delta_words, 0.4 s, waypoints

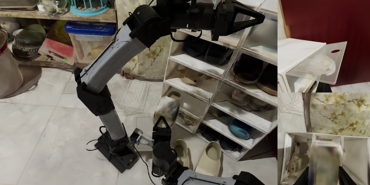R 94 614 388, 11 5 99, -3 -100 5, 49. L 256 178 373, 97 -7 -23, -23 -2 -97, 0. Camera 786, 0 74 67, 100 0 0

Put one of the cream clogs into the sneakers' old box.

R right 20 down 4 away 51 ccw 3 close 10 L up 3 near 1 tipright 1
